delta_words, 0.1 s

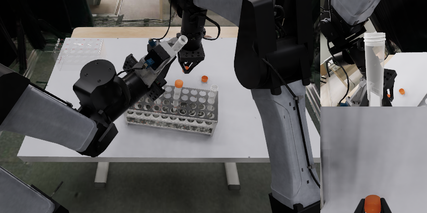R 79 482 495, -1 100 1, -6 -1 100, 20. L 20 344 386, 68 -8 73, 67 47 -58, 14. Camera 549, 0 81 59, 100 0 0

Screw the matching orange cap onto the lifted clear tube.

R left 8 up 74 near 23 tipaway 6 ccw 12 tipleft 4 close 11 L right 0 close 9
